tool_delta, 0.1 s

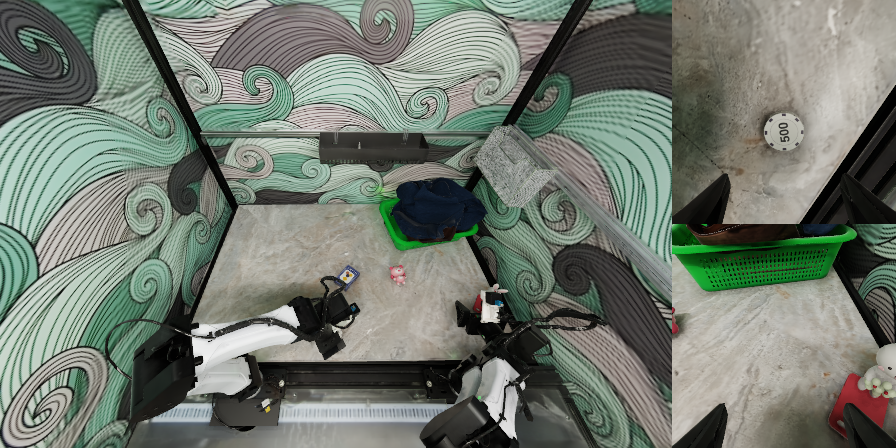R 448 721 263, 3 43 90, 100 -2 -2, 81. L -18 734 179, 20 97 12, 48 1 -88, 79. Camera 799, 0 76 65, 100 0 0

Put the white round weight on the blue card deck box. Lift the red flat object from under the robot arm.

R490523485502505500499 L501503498499500500499
